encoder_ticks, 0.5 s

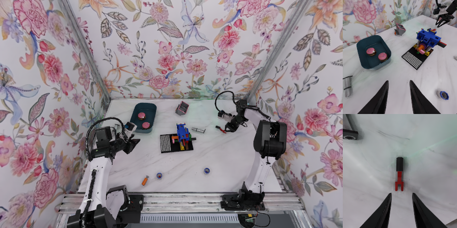R joints -7 119 90 -51 -10 -56, 429 -321 55, 17 16 -97, 77 -64 3, 41. L joints 14 55 40 -33 41 37, 272 257 189, 65 -52 -56, -63 -78 -1, 44. Camera -124 71 882, 63 -1 -77, 0 -100 1
1972,3407,3067,1465,1931,1406,41,2204,2672,2505,1671,2516,2464,44

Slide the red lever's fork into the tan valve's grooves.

1984,3430,3023,1529,1938,1426,41,2204,2672,2505,1671,2516,2464,44
